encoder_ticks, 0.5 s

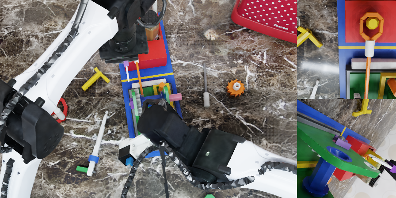R joints 61 82 51 -15 26 -85, 250 -6 143, 68 34 -65, 41 56 72, 31. L joints -34 131 133 -88 -3 -43, 375 56 146, 8 1 -100, 15 -99 0, 11. Camera 1 -2 853, 36 1 -93, 0 -100 -1
2744,2976,2633,1876,2349,1078,31,1657,3535,3560,1045,2009,1555,11

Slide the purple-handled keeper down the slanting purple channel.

2728,2966,2601,1943,2320,1084,31,1636,3464,3392,1121,2028,1529,0
